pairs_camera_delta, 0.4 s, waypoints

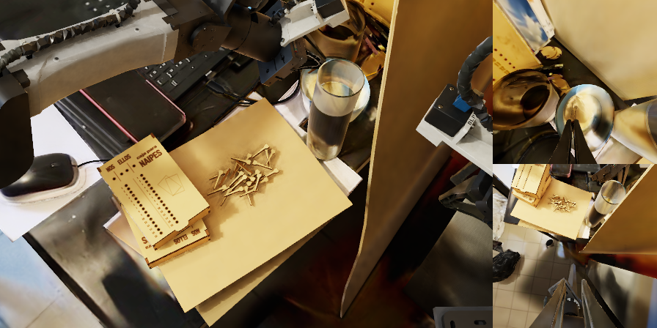R 212 27 571, -40 12 91, 57 -74 35, 24. L 101 -147 808, 79 18 59, 13 88 -45, 6. Camera 748, 0 -43 -90

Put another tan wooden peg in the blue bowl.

R: position x=+0 y=+0 z=+0 rotation rx=-0.3 ry=+0.1 rz=-0.6 grip=+1 | L: position x=+10 y=+15 z=+16 rotation rx=+0.9 ry=+3.6 rz=+2.4 grip=+13
